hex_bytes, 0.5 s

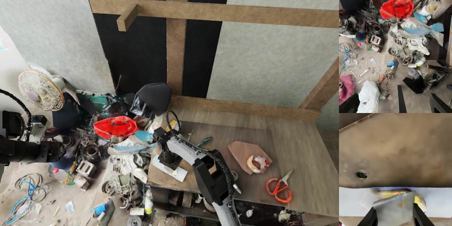R 6 852 395, 2 100 -1, 86 -2 -51, 46. L -416 564 314, 0 88 48, 100 0 0, 93. Camera 874, 0 75 66, 100 0 0

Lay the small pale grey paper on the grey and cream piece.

8028007FE808806801849800800800800800800000
